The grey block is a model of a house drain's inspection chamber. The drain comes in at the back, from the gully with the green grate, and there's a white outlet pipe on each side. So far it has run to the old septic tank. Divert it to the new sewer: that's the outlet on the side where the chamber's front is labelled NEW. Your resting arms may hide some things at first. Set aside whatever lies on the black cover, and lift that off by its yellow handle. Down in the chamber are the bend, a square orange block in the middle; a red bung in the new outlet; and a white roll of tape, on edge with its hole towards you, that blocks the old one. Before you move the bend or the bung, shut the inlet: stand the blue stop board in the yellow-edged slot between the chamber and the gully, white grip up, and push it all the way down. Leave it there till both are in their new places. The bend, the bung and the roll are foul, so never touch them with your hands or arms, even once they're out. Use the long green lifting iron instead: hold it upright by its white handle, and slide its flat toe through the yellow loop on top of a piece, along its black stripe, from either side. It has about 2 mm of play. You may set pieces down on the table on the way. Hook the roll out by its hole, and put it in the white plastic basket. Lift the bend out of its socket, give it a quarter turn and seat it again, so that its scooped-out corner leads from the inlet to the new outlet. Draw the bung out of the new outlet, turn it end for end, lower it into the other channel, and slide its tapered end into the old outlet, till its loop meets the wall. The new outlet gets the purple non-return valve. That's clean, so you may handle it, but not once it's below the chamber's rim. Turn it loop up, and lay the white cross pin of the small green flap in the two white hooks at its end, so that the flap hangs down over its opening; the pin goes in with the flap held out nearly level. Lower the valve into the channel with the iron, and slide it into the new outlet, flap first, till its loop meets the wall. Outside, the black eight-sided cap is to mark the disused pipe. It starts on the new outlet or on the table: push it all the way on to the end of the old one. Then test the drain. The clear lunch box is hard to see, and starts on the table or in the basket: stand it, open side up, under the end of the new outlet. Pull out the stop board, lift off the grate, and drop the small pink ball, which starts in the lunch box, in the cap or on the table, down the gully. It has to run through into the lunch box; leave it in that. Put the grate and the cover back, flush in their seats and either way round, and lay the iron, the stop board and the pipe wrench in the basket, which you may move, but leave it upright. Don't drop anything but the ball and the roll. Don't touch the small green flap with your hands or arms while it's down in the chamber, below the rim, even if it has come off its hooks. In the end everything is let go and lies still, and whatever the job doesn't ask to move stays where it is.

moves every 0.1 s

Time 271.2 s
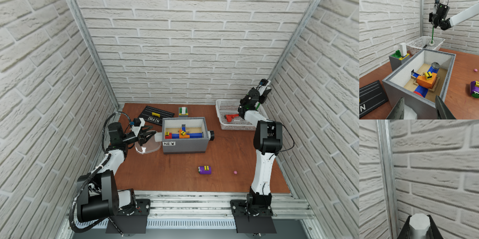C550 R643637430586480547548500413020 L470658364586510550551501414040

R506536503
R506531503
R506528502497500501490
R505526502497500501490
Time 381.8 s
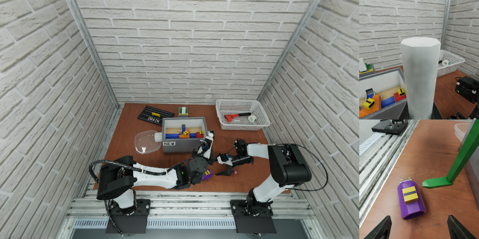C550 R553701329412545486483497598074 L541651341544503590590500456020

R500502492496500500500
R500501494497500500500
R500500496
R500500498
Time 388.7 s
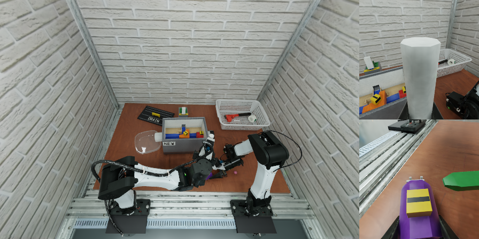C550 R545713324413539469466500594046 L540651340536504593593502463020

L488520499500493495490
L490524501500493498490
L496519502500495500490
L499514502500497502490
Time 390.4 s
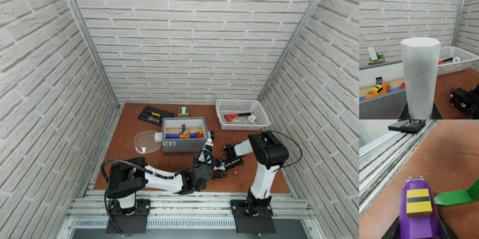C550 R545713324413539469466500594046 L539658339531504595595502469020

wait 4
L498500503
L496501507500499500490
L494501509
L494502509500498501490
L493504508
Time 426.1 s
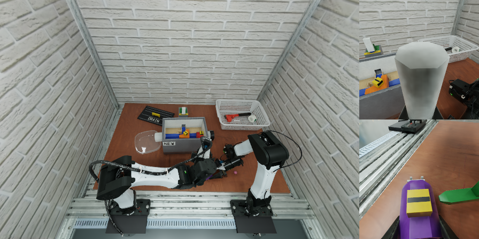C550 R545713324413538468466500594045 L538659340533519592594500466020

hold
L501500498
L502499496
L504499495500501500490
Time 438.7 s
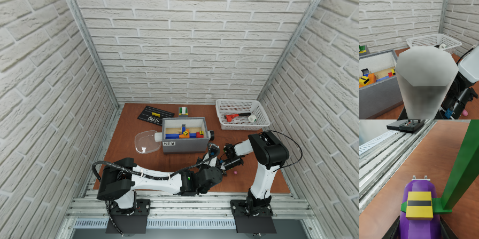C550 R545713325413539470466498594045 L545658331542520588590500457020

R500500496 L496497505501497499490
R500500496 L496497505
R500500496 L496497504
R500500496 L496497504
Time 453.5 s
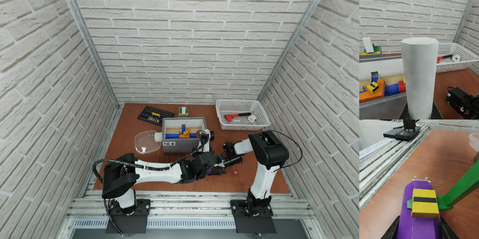C550 R543710328410534472469496595046 L539657347531517593595489471020

R506511486498497494500 L487514516500493514490
R506511486498497494500 L487514515500494514490
R506511486498497494500 L487514515500494514490
R506511486498497494500 L487514515500494514490
R507511486498497494500 L487514515500494514490
R506511486498497494500 L487514515500494514490
R507511485498497494500 L489514514500494514490
R507511485498497494500 L490514512500495513490
R506511486498497494500 L491514511500495513490
R506511486498497494500 L492513510500495513490
R506511486498497494500 L491513510500495513490
R506511486498497494500 L492513510500495513490
R506510486498497494500 L492513510500495513490
R506511486498497494500 L491513510500495513490
R506511486498497495500 L491513510500495513490
R506511486498497495500 L491513510500495513490
R506511485498497494500 L491513510500495513490
R507511485498497494500 L491513510500495513490
R506510486498497495500 L491513510500495513490
R506510486498497495500 L491513510500495513490
R506511486498497494500 L491513510500495513490
R506511485498497494500 L491513510500495513490
R506511485498497495500 L491513510500495513490
R506510486498497495500 L491513510500495513490
R506510486498497495500 L491513510500495513490
R506510486498497495500 L491513510500495513490
R506511485498497494500 L491513510500495513490
R506511485498497494500 L491513510500495513490
R506510486498497495500 L491513510500495513490
R506510486498497495500 L491513510500495513490
R506510486498497495500 L491513510500495513490
R506511485498497494500 L491513510500495513490
R506511485498497494500 L491513510500495513490
R506511486498497495500 L491513510500495513490
R506510486498497495500 L491513510500495513490
R506510486498497495500 L491513510500495513490
R506511485498497494500 L491513510500495513490
R506511485498497494500 L491513510500495513490
R506511486498497495500 L489512513500494513490
R506510486498497495500 L486510517500493513490
R506510486498497495500 L484509519500492512490
R506511485498497494500 L482508522500492512490
R506511485498497494500 L481508523500491512490
R506511486498497495500 L480508525500491512490
R506511485498497494500 L480509526500490512490
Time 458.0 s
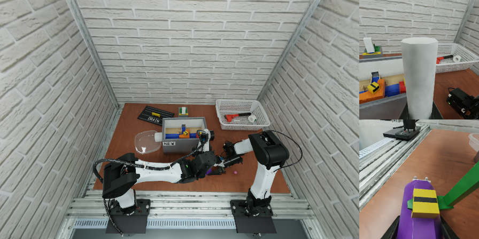C550 R543710329410534472469496595046 L538657348530517594595489471020

R506511485498497494500 L480510528500490513490
R507511484497497494500 L481513525500491514490
R507511484497497494500 L482516524500491515490
R507511484497497494500 L483518522500491515490
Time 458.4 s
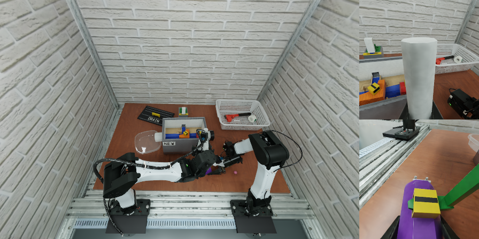C550 R543710329410534472469495595046 L538657349530517594595488472020

R507511483497497494500 L484520521499492516490
R506511483497497495500 L484520520499492517490
R506510483497497495500 L485521519499492517490
R506510483497497495500 L485521518499492517490
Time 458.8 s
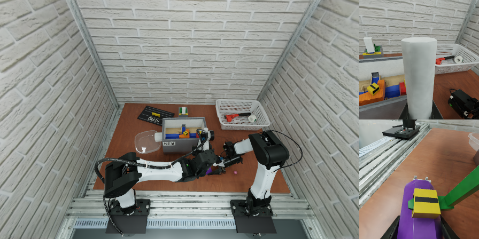C550 R544710329410535472469496595047 L539657350529517594595489472020

R506510483497497495500 L484521518499493517490
R505509483497497495500 L483520518499492517490
R505509483497497495500 L483520518499493517490
R505509483497497495500 L483520517499493517490
R505509484497497495500 L483520517499493517490
R505509484497497495500 L483520517499493517490
R505509483497497495500 L483520517499493517490
R505509483497497495500 L484519516499493517490
R505509483497497495500 L486519514499493516490
R505509484497497495500 L487519513499494516490
R505509484497497495500 L488519512499494516490
R505509483497497495500 L487519512499494516490
R505509484497497495500 L487519512500494516490
R505509483497497495500 L487519512500494516490
R505509484497497495500 L487519512499494516490
R505509484497497495500 L487519512499494516490
R505509484497497495500 L487518512499494516490
R505509484497497495500 L487519512499494516490
R505509484497497495500 L487519512500494516490
R505509484497497496500 L487519512499494516490
R505509484497497495500 L487519512499494516490
R505509484497497495500 L487519512499494516490
R505509484497497495500 L487519512499494516490
R505509484497497495500 L487519512499494516490
R505509484497497496500 L500500500500500500490
R505509484497497495500
R505509484497497495500
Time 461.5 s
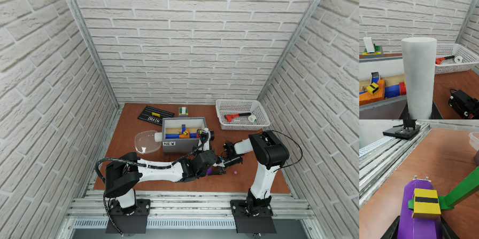C550 R544710329410534472469496595047 L539657350529517594596489473020

R505509485497497495500 L499501502
R505509485497497495500 L499501502
R505509485497497495500 L499501502
R505509484497497495500
R505509484497497495500 L500500501
R505509485497497495500 L500500500
R505509485497497495500
R505509485497498495500
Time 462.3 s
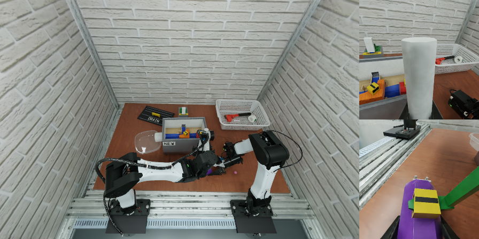C550 R544710328410534472468495595047 L539657349529517594596489473020

R505510485497498495500
R505509486497498495500 L500501502
R505509487497498495500 L499500502
R505509487497498495500 L499500503
R505509487497498495500 L499500503
R505509487497498495500 L499500502
R505509487497498495500 L499500502
R505509487497498495500 L499500502
R505509487497498495500 L499500503
R505509487497498495500 L499500502
R505509487497498495500 L499500502
R505509487497498495500 L499500502
R505509487497498495500 L501496499502501498490
R505509487497498495500 L503491496504502496490
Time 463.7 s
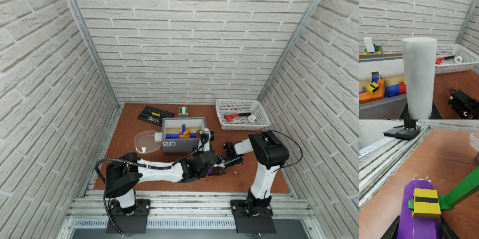C550 R544710328410534472468495595047 L539657349529517594596489473020

R505509487497498495500 L504492493505503496490
R505509487497498494500 L506494491505504497490
R505509487496498494500 L507495489504504498490
R505509487496498494500 L509496488504505498490
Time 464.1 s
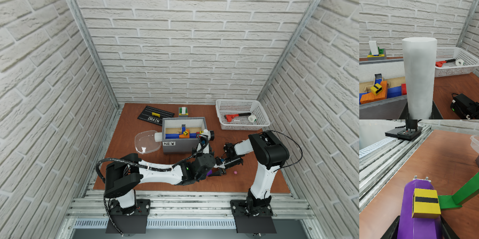C550 R544710327410533472468493594047 L537657348526512596596490475020

R505510489495499493500 L514496484504508498490
R505510490494499492500 L517497481504510498490
R506510490493499492500 L519498480503511499490
R506510491493500492500 L520499479503512499490
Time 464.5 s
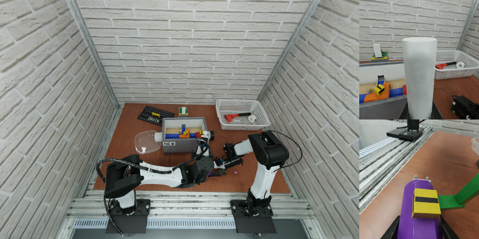C550 R544710326410532471467492594047 L537656345525507596596491475020

R506511491493500492500 L522500479503513499490
R506511492494500491500 L523501478503514500490
R506511493494500491500 L525502476503515500490
R506511493494501491500 L526502475503516501490
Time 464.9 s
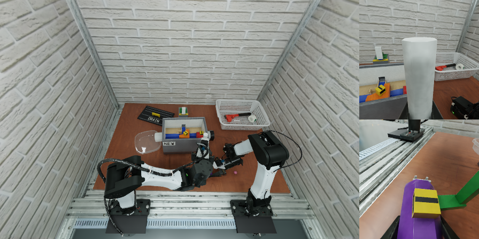C550 R543710326410532470466492594047 L536655343525504597597492475020

R507511495494501491500 L527503474504517501490
R507511496494501491500 L528504473504518501490
R506511497495501491500 L529504473504518501490
R506511497495501491500 L530505472504519502490
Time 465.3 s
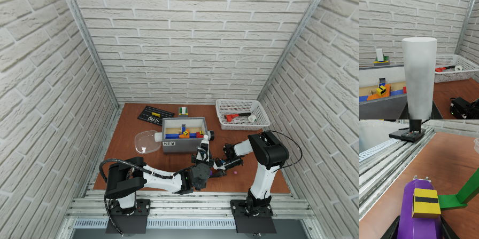C550 R543710325410532469466493594047 L536654340525499597596492475020

R506511498495501491500 L532505471504520503490
R506511498495501491500 L532506470504520503490
R506511498495501491500 L533510470503520506490
R506511499495501491500 L534514470503521508490
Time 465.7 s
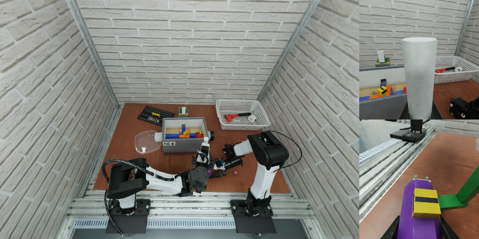C550 R543710324411532468465493593047 L536654338525497597597494475020

R506511500495502492500 L534514472502521508490
R506511501496502492500 L534514474501522508490
R506510501496502492500 L534514476501522507490
R506510502496502492500 L533514476501521507490
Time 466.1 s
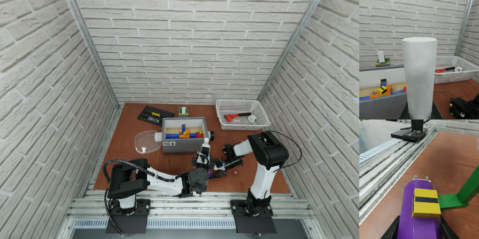C550 R543710324411532468464494593047 L536654337525496597597494475020

R506510502496502492500 L533514476501521507490
R506510502496502492500 L534513476501521508490
R506509502496502493500 L532513479501521507490
R505507503496503494500 L529511483500519506490
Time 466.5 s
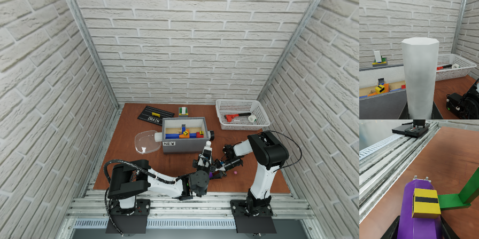C550 R544712323413537467463495593047 L538655334529497596596498471020

R503505504496503496500 L525509488500517504490
R502502504496504498500 L522506490500515503490
R500500505497503500500 L519505492500512502490
R499499505499503501500 L516503493500511501490
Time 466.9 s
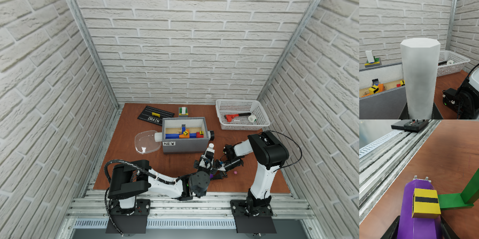C550 R546713323414539467464501593047 L541657333535498594594501465020

R498498505 L514502494500509500490
R497497505502501503500 L511501494500508499490
R497497504502500503500 L509501496500506499490
R497497504502500503500 L507501496499505499490
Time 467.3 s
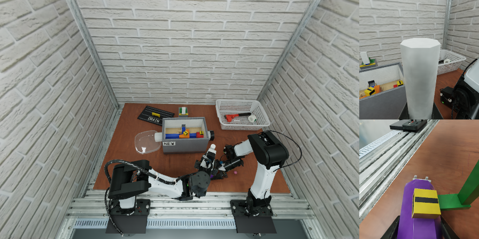C550 R546714323414539467465502594047 L543657332539498592592503461020

R497497504502500503500 L506501496499504498490
R497496504502500502500 L506501497499504498490
R497496504502500502500 L505501497499503498490
R498497504502500502500 L505501497499503498490
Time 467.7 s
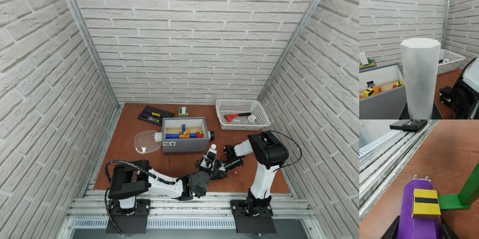C550 R546714323414539467465502594047 L543657332540498592592503460020

R498496504502500502500 L504501497499503498490
R497496504502500503500 L504500497499502498490
R497496504502500503500 L503500498499502498490
R497496504 L502500498499502498490
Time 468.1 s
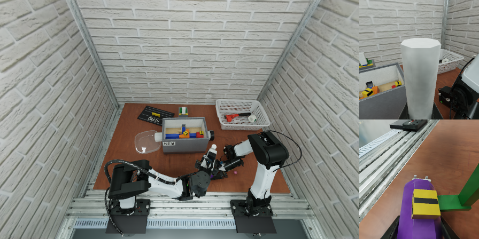C550 R546714323414540467465502594047 L544657332541498591591503459020

R497496504 L502501498
R497496503 L502500498
R497496504 L502500498
R497496504 L502500498
R497496504 L502500498
R497496504 L502501498
R497496504 L502500498
R497496504 L502500498
R497496504 L502500498
R497496504 L502501498
R497496504 L502500498
R497496504 L502501498
R497496504 L502500498
R497496504 L502500498
R497496504 L502500498
R497496504 L501500498
R497496504 L501501498
R497496504 L501501498
R497496504 L501500498
R497496504 L501500498
R497496504 L501501498
R497496504 L501501499
R497496504
R497496504 L501500498
R497496504501500503514 L501500498
R497496504501500503507 L501500498
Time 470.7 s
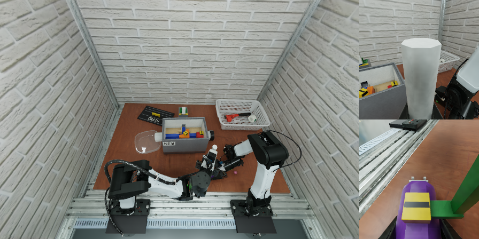C550 R546714324414540468465499594053 L546657330545498589589499455020

R497495502 L498501501
R498494496497500502500 L491501509501494503490
R499495494496500502500 L491500509502493503490
R499495494496500502500 L491500509502494503490
